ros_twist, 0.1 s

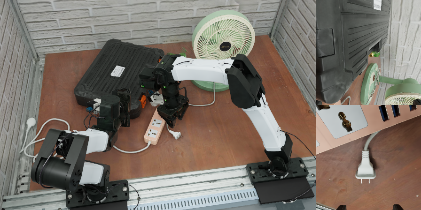R 211 13 83, -15 -14 -98, 66 -75 1, 42. L 295 183 124, 87 -34 -36, 34 -13 93, 89. Camera -449 174 993, 63 -9 -77, -14 -99 0

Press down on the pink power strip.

right_twist: {linear: {x: 0.015, y: 0.039, z: -0.107}, angular: {x: 0.08, y: -0.04, z: 0.00}}
right_gripper: {position: 0.042}
left_twist: {linear: {x: 0.002, y: 0.002, z: 0.004}, angular: {x: 0.00, y: 0.00, z: 0.00}}
left_gripper: {position: 0.089}
